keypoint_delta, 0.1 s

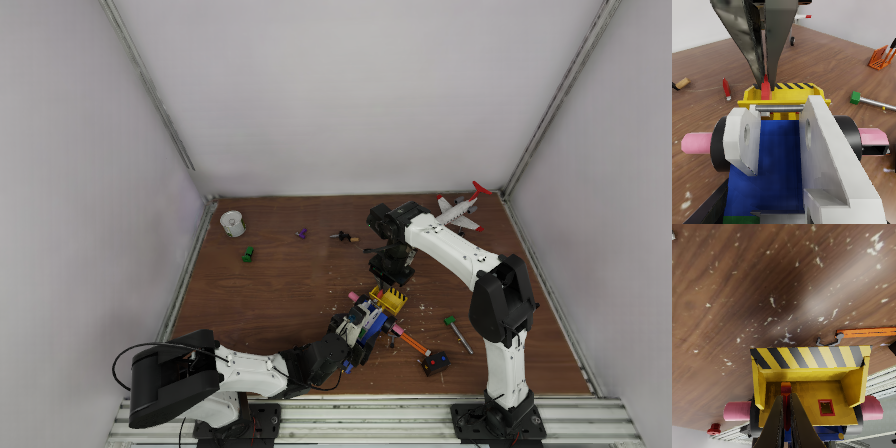R 100 758 398, -16 97 -19, 74 -1 -67, 7. L 42 779 306, 63 37 69, 74 -1 -67, 72. Camera 879, -3 77 64, 100 4 0

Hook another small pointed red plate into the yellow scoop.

R507507508493494479482494489 L499501499492502508507502494
